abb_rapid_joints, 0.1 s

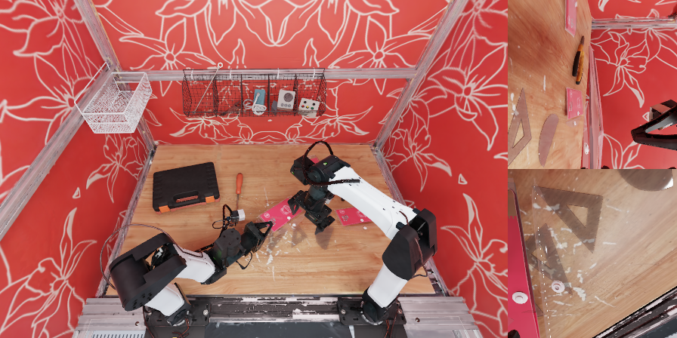R joints 35 100 93 -86 -9 83, 233 -110 163, -12 11 -99, -75 -66 2, 93. L joints -51 87 16 61 -1 -87, 237 11 123, 64 -75 -17, 8 -16 98, 8. Camera -133 58 875, 64 0 -77, 0 -100 -1
T_ROB_R: MoveAbsJ [34.7,100.2,92.9,-85.8,-9.3,82.7], vmax, fine, tool0;
T_ROB_R: g_MoveTo 93.4;
T_ROB_L: MoveAbsJ [-51.3,86.9,16.1,60.8,-1.5,-87.5], vmax, fine, tool0;
T_ROB_L: g_MoveTo 8.1;

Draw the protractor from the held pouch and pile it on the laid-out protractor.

T_ROB_R: MoveAbsJ [34.7,100.6,93.1,-86.1,-9.4,82.7], vmax, fine, tool0;
T_ROB_L: MoveAbsJ [-51.4,87.1,16.0,61.6,-2.2,-87.2], vmax, fine, tool0;
T_ROB_L: g_MoveTo 0.0;
